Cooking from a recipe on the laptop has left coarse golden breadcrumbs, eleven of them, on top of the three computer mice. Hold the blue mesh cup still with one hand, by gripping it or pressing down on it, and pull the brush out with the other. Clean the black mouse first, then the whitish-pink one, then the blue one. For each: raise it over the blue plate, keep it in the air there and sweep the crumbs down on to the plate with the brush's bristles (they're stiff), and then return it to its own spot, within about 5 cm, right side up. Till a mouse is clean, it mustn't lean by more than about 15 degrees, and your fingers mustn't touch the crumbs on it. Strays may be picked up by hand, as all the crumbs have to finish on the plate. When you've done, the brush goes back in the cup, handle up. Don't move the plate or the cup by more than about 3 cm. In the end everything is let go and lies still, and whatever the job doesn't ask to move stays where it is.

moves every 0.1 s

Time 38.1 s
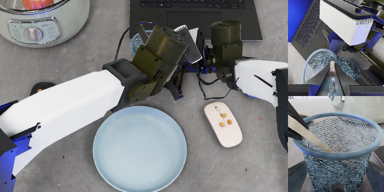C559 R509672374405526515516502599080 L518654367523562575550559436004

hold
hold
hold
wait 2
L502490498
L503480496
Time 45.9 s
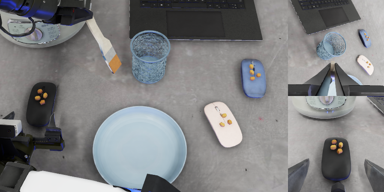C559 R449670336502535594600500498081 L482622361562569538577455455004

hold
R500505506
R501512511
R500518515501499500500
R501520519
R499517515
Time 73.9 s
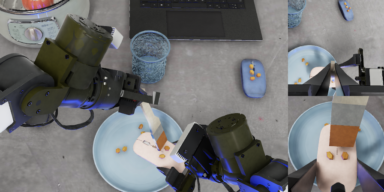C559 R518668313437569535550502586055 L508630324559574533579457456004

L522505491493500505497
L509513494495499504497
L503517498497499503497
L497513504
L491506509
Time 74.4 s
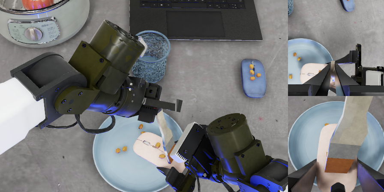C559 R518668313437569535550502586055 L513635323555578528581458458004

L486501514
L483501515
L483503514
L483505514
L483506514
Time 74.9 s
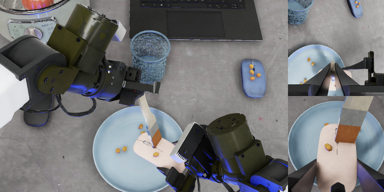C559 R518668313437569535550502586055 L505635331555578529581458459004

L483507514
L484509513
L484510513
L485500509500501500497
L485490505
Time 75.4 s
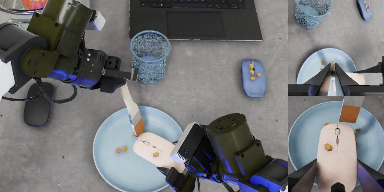C559 R518668313437569535550502586055 L497638337555578529581458459004

L493484487505501496497
L501485471509501494497
L505489476508501494497
L509494479509500494497
L512499474510499494497
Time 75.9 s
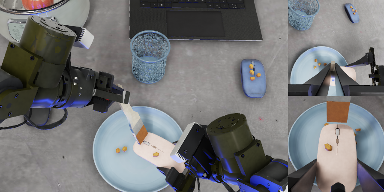C559 R518668313437569535550502586055 L498632325561569538577458452004

L514499474509499494497
L514497477510498493497
L514501475510498493497
L510506483507498495497
L505510496504498497497
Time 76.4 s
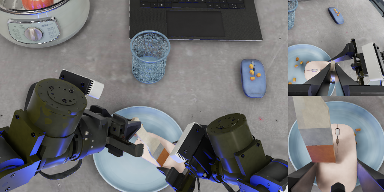C559 R518668313437569535550502586055 L504633313568558545573458446004

L493508507
L486503510
L482500512
L481502512
L481505511
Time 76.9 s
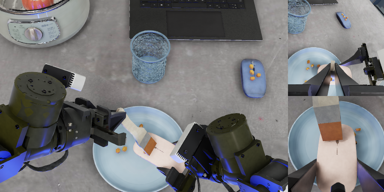C559 R518668313437570535550503586055 L497635319567556549574458447004

L481507510
L489505504
L491505504
L490505505
L488505506
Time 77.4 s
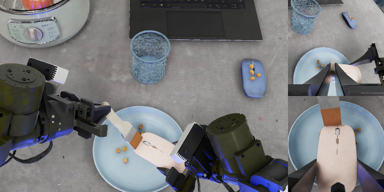C559 R518668313437570535550503586055 L491636322567556549574458447004

L493504503
L493497504
L491490507
L494492505
L498499500
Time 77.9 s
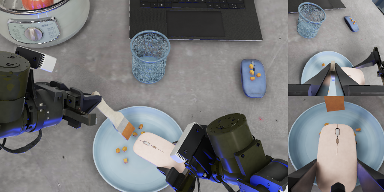C559 R518668313437569535550502586055 L487634325567556549574459447004

L500503498
L500502498
L500502498
L500501499
hold
hold
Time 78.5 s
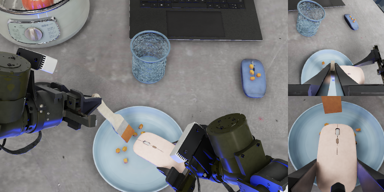C559 R518668313437569535550502586055 L487634325567557548574459447004

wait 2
R509500505500505500490
R519500511500509500490
R529501517499515500490
R535503518499518499490
R529503514499515499490
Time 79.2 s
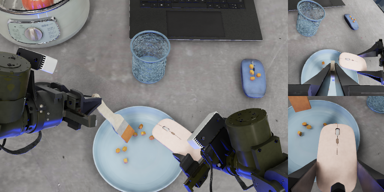C559 R528667319443569546564502576055 L487634325567557548574458447004

R529503515499515499490
R532502517499516500490
R529502515499515500490
R529503515499515500490
R532503517499517500490
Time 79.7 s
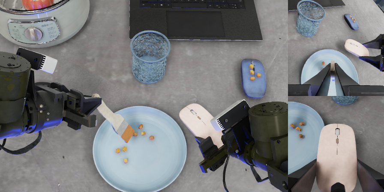C559 R541667328455569557580503560055 L487634325567557548574458447004

R529503514499515499490
R525511513500514499490
R526520515500516500490
R521518511500513500490
R512518506500509500490
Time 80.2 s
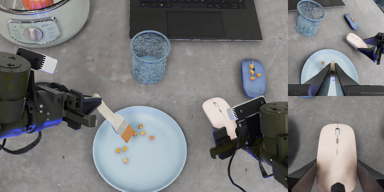C559 R552673334468569565591503542055 L487634325567557548574458447004

R507521503500507500490
R506522501500505499490
R503515501
R502506501
R502503500
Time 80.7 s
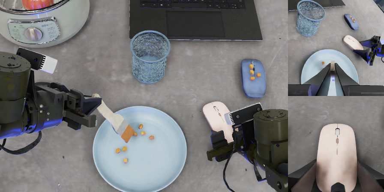C559 R552679334470569566592503539055 L487634325567557548574458447004

R503503499499501500526
R503503498499501500526
R502503498499501499517
R502503498
R502503498
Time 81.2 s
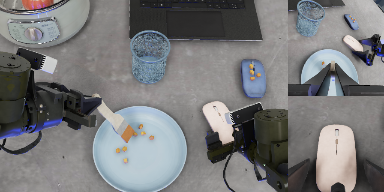C559 R552679335470568567592502538079 L487634325567557548574458447004

R502503498
R502503498
R502491496
R502478495
R502472496
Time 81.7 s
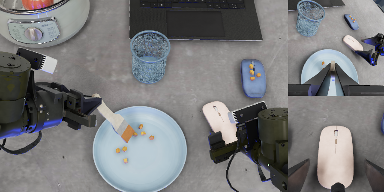C559 R553674333471569567593502538079 L487634325567557548574458447004

R502475496
R502487496
R501496498
R500499500
R499498502
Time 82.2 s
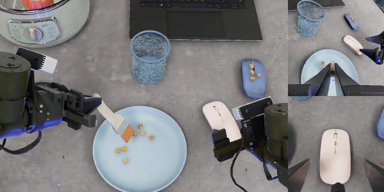C559 R554670332472570566593502538079 L487634325567557548574458447004

R499498502
R499497502
R499497501
hold
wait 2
R506499507500503500500
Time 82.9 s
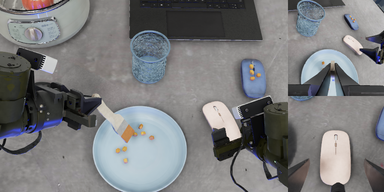C559 R554669333472569566593502537079 L487634325567557548574459447004

R511499514500506501500
R518499523500511501500
R521499529501513500500
R517498523501510500500
R518498523501510500500
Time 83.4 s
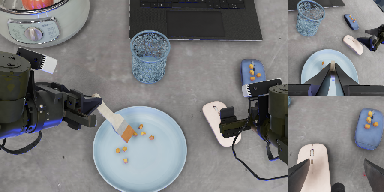C559 R561669343482569570597503523079 L487634325567557548574459447004

R520498526500512500500
R520499525500512500500
R517500520500510500500
R514500517500508500500
R512500514500507500500
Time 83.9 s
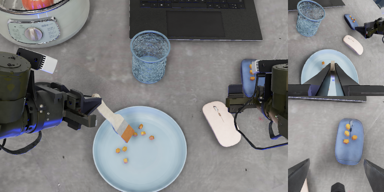C559 R568669354493569572600503507079 L487634325567557548574459447004

R510501511500506500500
R509502508500505500500
R506501505500503500500
R506500505500503500500
R506500506500503500500
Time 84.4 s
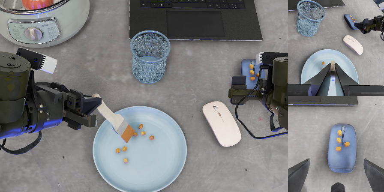C559 R571668358497569572600503501079 L487634325567557548574459447004

R506501506499504500500
R506502506499503500500
R506502505499503500500
R504502502
R502501500
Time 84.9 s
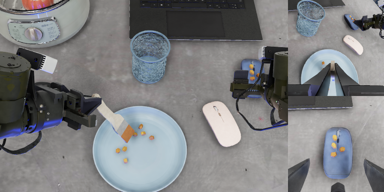C559 R573668360500570572600503498079 L487634325567557548574459447004

R502502499
R502501500
R501501500
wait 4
R501511505
R501520510
R502523513
R501519514
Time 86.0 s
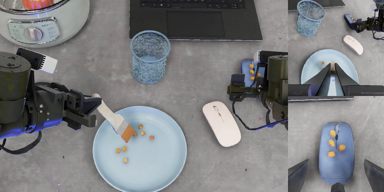C559 R574677363501571570600503496079 L487634325567557548574459447004

R500512512
R499508508
R500502505502500500465
R500500503501500500465
R500499502501499500478
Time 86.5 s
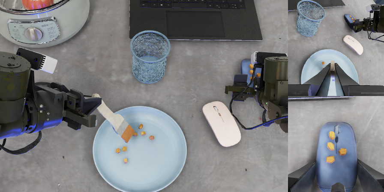C559 R574680365501570571600503496056 L487634325567557548574459447004

R500499501501499500489
R500499501501500500489
R499499501501500500489
R498490500501497500490
R497481499500495500490
R491470493500490500490
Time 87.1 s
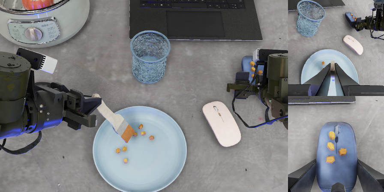C559 R573675365498570572600503500056 L487634325567557548574459447004

R486465488500486500490
R477476481500483500490
R472490476499483499490
R475500477498486499490
R475501477499486500490
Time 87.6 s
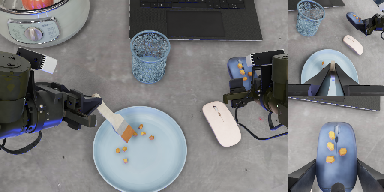C559 R563667356482570569597503523056 L487634325567557548574459447004

R474500476500486500490
R474499478500486500490
R473499478501486500490
R471500475500485500490
R473500477500486500490
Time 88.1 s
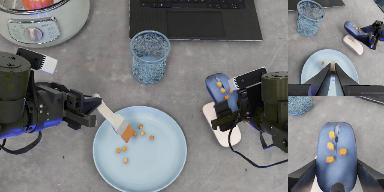C559 R551667344468570564590503543056 L487634325567557548574459447004

R473499477500486501490
R472501474500485500490
R474500476500486500490
R474500476500486501490
R472500475500486501490
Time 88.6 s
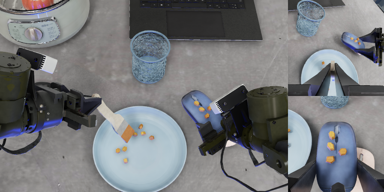C559 R541667335456570557581502559056 L487634325567557548574459447004

R473501476500486501490
R474500476500486500490
R473500474500485500490
R474500476500486500490
R478501478499488501490
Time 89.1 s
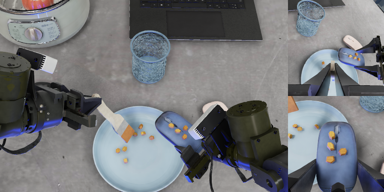C559 R528668322444569545564502577056 L487634325567557548574459447004

R482500482500490500490
R484500484500491500490
R487499487500493501490
R490500489499494501490
R493499492500496501490
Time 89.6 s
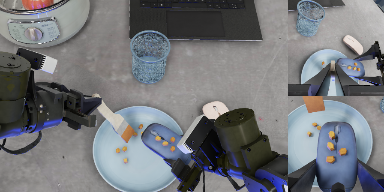C559 R522668316439569539556502583056 L487634325567557548574459447004

R494499493500496500490
R493499493500496500490
R493499493500496501490
R493499494500496501490
R493499493500496501490
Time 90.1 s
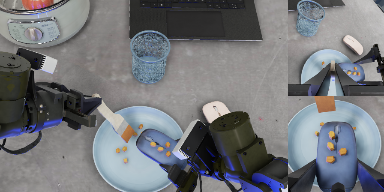C559 R520668314438570536552502585056 L487634325567557548574459447004

R494499494500497501490
R496498497
R498498498
R498498499
R498498499
R498498499
R498498499
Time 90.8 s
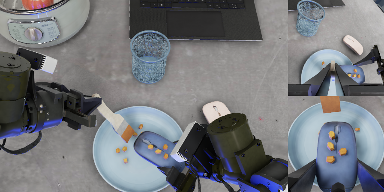C559 R519668313437569535550503586056 L487634325567557548574459447004

R499499499
hold
hold
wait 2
L509494494
L518487487
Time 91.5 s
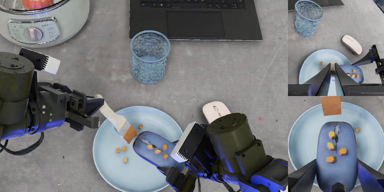C559 R518668313436569535550503587056 L490633323567557548573459446004

L525487482
L528492481
L524496484
L524499485499497500497
L527501484499497500497
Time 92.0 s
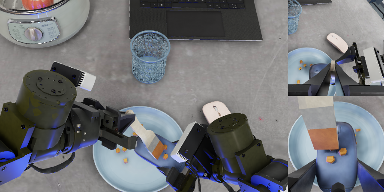C559 R518668313436569534550503587056 L504630314568557547573458445004

L521501488
L510507496500497499497
L504514500501497499497
L497511503
L491502507
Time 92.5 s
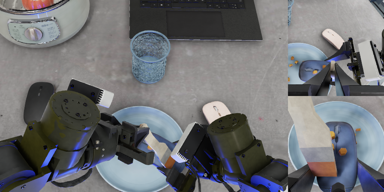C559 R518668313436569534550503587056 L507634312567557547573458447004

L484497511
L481498513
L480500512
L480502511
L480503510
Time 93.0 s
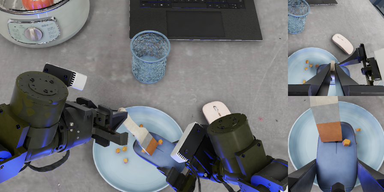C559 R518668313436569534550503587056 L498633318566556549574458448004

L480505510
L480506510
L481507511
L485498511499501501497
L490490511
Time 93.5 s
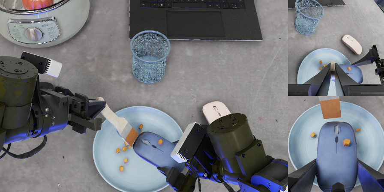C559 R518668313436569534550503587056 L489635323566557549575458449004

L509486508495501503497
L526488504490501506497
L526494501489500507497
L525501497490499507497
L529505495490498507497
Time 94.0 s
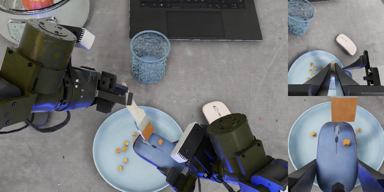C559 R518668313436569534550503587056 L500628326562567540577457452004

L529505494490498506497
L527507495491498506497
L527508495491498506497
L517512496494498504497
L504517498497498502497
